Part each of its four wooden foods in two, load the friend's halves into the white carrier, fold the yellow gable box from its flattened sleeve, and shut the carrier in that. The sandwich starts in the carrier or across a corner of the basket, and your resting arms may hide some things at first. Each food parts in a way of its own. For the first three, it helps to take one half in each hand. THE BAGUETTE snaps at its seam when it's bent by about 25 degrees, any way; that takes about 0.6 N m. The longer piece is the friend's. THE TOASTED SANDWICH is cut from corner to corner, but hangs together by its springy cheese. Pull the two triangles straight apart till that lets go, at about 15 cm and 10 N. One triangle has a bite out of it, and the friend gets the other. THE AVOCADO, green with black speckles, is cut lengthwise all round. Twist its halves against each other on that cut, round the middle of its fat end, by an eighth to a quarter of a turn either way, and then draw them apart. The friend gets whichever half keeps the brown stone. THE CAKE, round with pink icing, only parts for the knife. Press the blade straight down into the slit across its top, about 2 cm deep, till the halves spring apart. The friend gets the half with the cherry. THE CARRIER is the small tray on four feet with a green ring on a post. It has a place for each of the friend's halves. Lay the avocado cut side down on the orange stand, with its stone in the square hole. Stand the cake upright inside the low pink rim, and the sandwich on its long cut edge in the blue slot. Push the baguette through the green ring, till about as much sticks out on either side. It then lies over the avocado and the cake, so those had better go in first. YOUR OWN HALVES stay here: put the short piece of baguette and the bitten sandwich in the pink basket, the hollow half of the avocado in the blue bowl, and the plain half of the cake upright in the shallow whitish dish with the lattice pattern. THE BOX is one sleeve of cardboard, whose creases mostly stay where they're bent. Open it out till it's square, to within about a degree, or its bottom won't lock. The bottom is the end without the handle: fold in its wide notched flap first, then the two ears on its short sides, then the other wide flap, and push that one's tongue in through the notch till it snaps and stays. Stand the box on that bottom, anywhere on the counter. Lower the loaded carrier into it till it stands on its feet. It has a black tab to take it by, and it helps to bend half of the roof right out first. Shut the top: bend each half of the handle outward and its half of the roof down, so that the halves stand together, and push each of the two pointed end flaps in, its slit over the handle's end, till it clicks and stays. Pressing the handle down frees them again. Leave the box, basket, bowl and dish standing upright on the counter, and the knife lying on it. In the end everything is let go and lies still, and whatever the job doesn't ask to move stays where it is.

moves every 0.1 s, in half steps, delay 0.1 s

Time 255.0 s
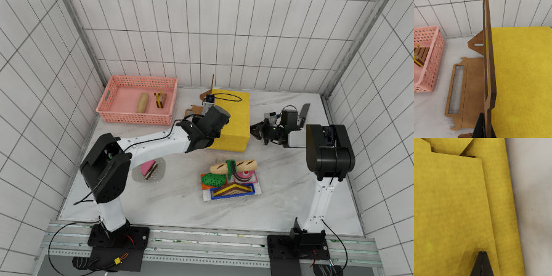C556 R543702404422541548535591479000 L500672392505556583599506489003

R457490491504488506500 L558504490495516488498
R457490491504488506500 L558506490495516488498
R457490491504486506500 L557506488495516488498
R457490491506486506500 L557506488495516486498
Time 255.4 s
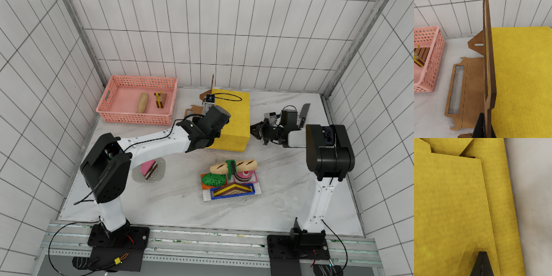C556 R543702404422541548534591478000 L500672393505556583599507489003

R457490491506486506500 L557506488495516486498
R457490491506486506500 L557506488495516486498
R457490491506486506500 L557506488495516488498
R457490491506486506500 L557506488495516488498
R461490490504486506500 L557506488495516486498
R469492488502488506500 L557506488495516486498
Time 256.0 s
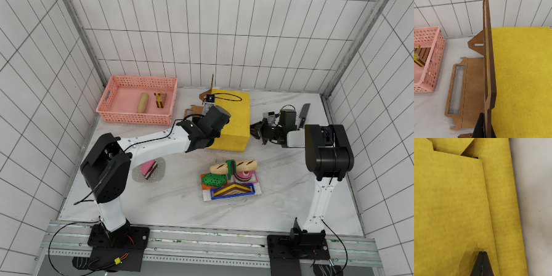C556 R541702404422540548535592481000 L500671393505556583599507490003

R477494489500490506500 L557508488495516486498
R494496492498494506500 L557508488495516486498
R500498494498496504500 L558506490495516486498
R500498494498496504500 L558508490495516486498
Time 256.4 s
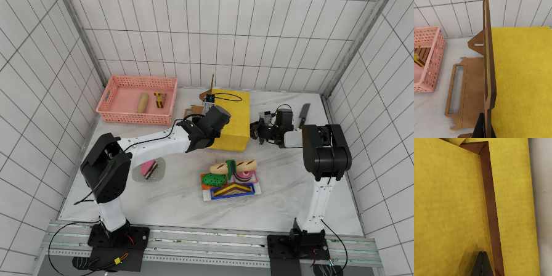C556 R537701403420539546535592483000 L500671392505556583599507490003

R500498494498496504500 L558508490495516486498
R500498494498496504500 L557506488495516486498
R500498494498496504500 L558508490495516486498
R500498494498496504500 L558506490495516486498
R500498496 L558506490495516486498
R502498496 L558508490495516486498
R504498500 L556508491495516486498
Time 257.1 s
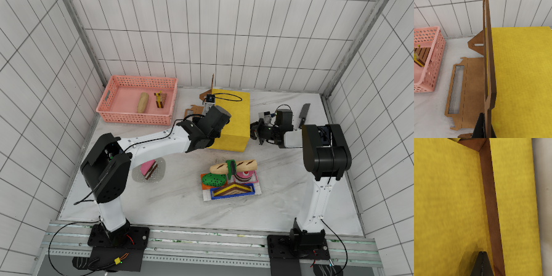C556 R537701403419538544534592483000 L500671392505556583599507490003

R504498500 L556506491495516486498
R504498500 L556508491495516486498
R492486504500502502500 L556508491495516486498
R482472507502502502500 L556506491495516486498
R471460512504502502500 L556506491495516486498
R463450516508500502500 L556506491495516486498
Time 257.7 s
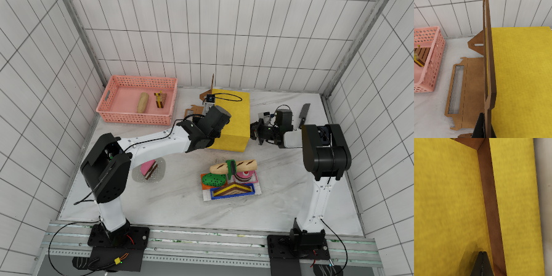C556 R536701402418538543533593481000 L500671392505556583599507490003

R475452518510502499500 L556508491495516486498
R481454517512502499500 L558508490495518486498
R485456515514502497500 L559508488495518486498
R485458515514502497500 L561508488495518486498
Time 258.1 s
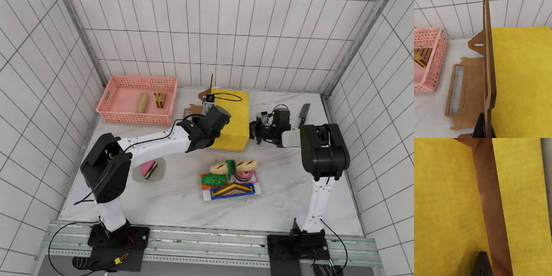C556 R534700403418538543532593480000 L500671393504555583599507491003

R485458515514502497500 L561508488493518484498
R485458515514502497500 L561508488493518484498
R485458515514502497500 L561510488493518486498
R485458515514502497500 L561508488495518486498
R511454509514502497500 L561508488495518484498
R534452504514502497500 L561510488493518484498
R576450495514502495500 L561508488493518484498
R618446489514502495500 L559508488495518486498
R635428484516506493500 L552508491495516488498
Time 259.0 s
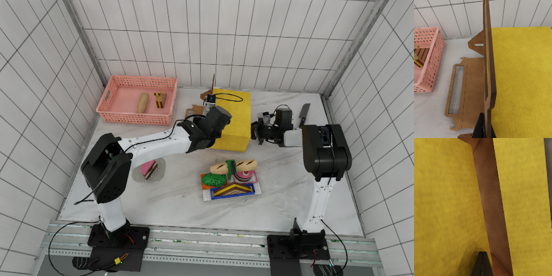C556 R537699401417537541531593480000 L502671392507556583599505488003

R645420483515512489500 L540508494495512490498
R633410476513516483500 L521506513496516494498
R624406468509520479500 L510504527498524494498
R591408450498520470540 L500504540498530496498
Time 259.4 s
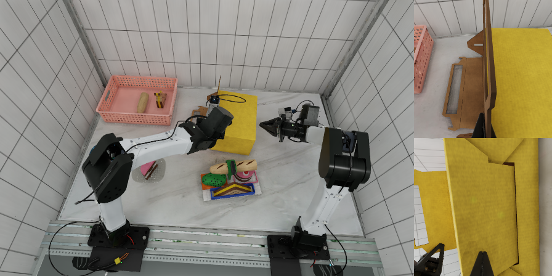C556 R557687399418534546531594486000 L506672391514557581598502482003

R562410440488518461540 L489506545498534498498
R502430432479510449531 L490498541500536500498
R458452428472504440507 L494492536502540500498
R429484418468498432500 L496490532502540500498
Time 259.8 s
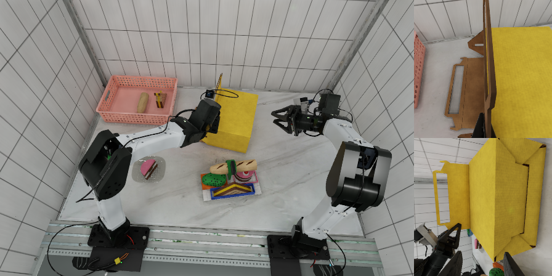C556 R560669393424542549542590487043 L502674399523558579596501472003

R427500414468496428500 L494490532502542500498
R447506411473498423500 L496490530502542500498
R462500408481500419500 L496492530502542500498
R476492401491500416500 L505492518502534498498
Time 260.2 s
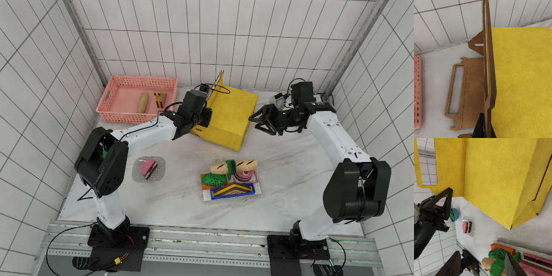C556 R538664380431565533565575487045 L498673406533558575591501459003

R488482399499498416500 L516492507502526498498
R506474393509500415500 L524494499502520498498
R520468395515500415500 L524494497502516498498
R540462393527502414500 L522494499500512498498
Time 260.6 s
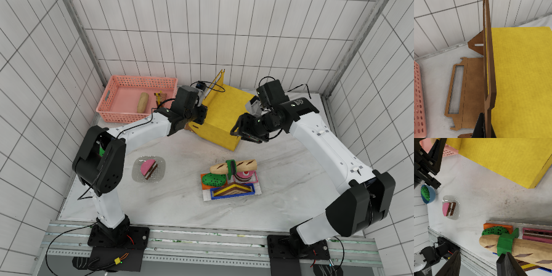C556 R523659362450583524586552501045 L496673408538557573588502453003

R554456399537502416500 L520494499500512498498
R567460410551506421500 L520496499500510496498
R574460425564510426500 L520494499500510496498
R568508464567528444500 L520496499500510496498
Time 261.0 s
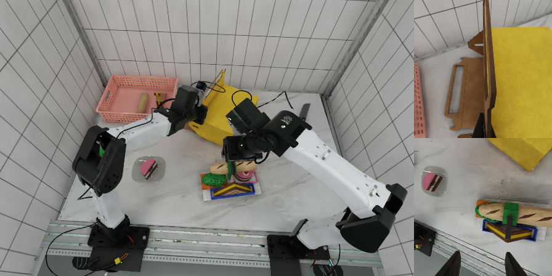C556 R516653340470590531595523522045 L496673408538557573588502452003

R560556496568542462500 L520496499500510496498
R556588533559550476500 L520496499500510496498
R542576560558548492500 L520494499500510496498
R531532576550540503500 L520496499500510496498
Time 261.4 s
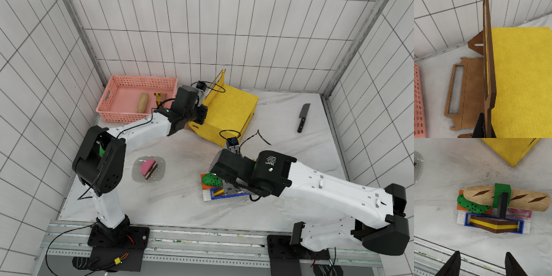C556 R518666330488587548597501522045 L496673408538557572588502452003

R527504579545532507500 L518496499500510498498
R526478569536526506500 L516496501500508498498
R533474556532522500500 L514496501500508498498
R541474546528520494500 L514496501500506498498
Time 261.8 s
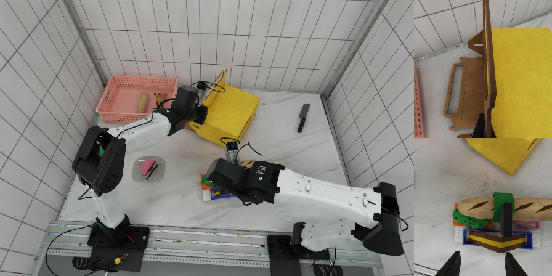C556 R516672334488581557599504515045 L496673408540557572587501451003

R546478539523518491500 L514496501500506498498
R550480537523518489500 L514496501500506498498
R550482537521518489500 L514496501500506498498
R550482535521518489500 L514496501500506498498
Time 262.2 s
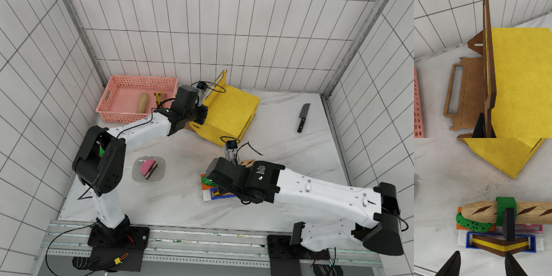C556 R515671335486580558599506515045 L497673408540557572587501451003

R550482535521518489500 L514496501500506498498
R550482535521518489500 L512498499
R550482535521518489500 L506500500
R550482535521518489500 L504502498
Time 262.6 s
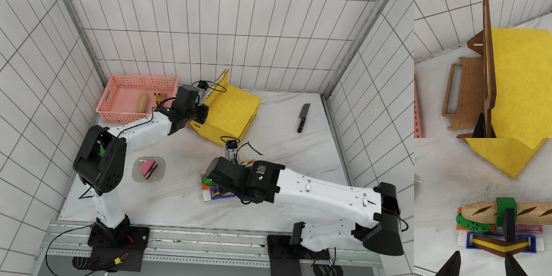C556 R515671335486580558599506515045 L498672408541557571586501449003

R552482533521518489500
R552482533521518487500
R546482531521516489500
R542484528519514487500
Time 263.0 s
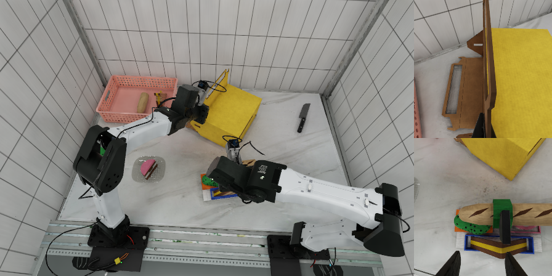C556 R517671336487579559599506513045 L498672408542557571586501449003

R542486528519514487500
R540486526519514489500
R540486526517514489500
R540486526517514489500
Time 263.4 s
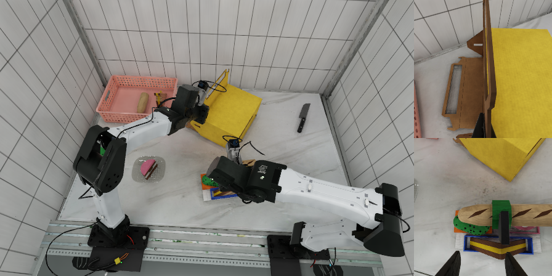C556 R517671336488579560599506513045 L498672408542557571586500449003

R540486526517514489500
R540486526517514489500
R540486526517514489500
R540486526517514489500
R540486526517514489500
R536486524517512489500
R529488518513510489500
R521490513511508491500
